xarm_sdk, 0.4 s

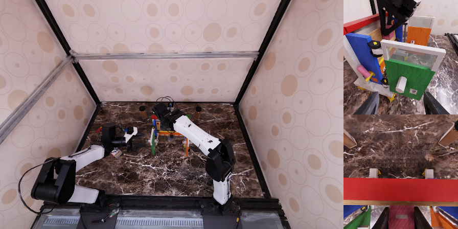R 375 -48 196, 54 -2 -84, -3 -100 0, 30. L 297 108 162, 25 -93 -26, -97 -26 0, 63. Camera -121 -72 885, 64 2 -77, 2 -100 -1
right.set_servo_cartesian([374.8, -48.0, 196.4, -179.9, -33.0, -1.9])
right.set_gripper_position(272)
left.set_servo_cartesian([296.7, 108.1, 161.9, -179.9, -74.7, -75.2])
left.set_gripper_position(574)

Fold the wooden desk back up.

right.set_servo_cartesian([377.0, -45.0, 190.9, -179.8, -26.9, -1.6])
right.set_gripper_position(252)
left.set_servo_cartesian([296.7, 108.1, 162.0, -179.8, -74.7, -75.3])
left.set_gripper_position(576)
